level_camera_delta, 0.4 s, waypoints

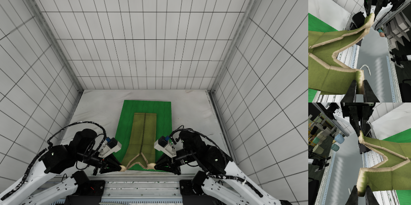R 11 606 153, -89 41 -19, 6 52 85, 12. L -153 627 152, 86 47 -20, 11 -56 -82, 12. Camera 886, 0 78 63, 100 0 0

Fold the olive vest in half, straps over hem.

R500424472473498506488 L508402474481504484488
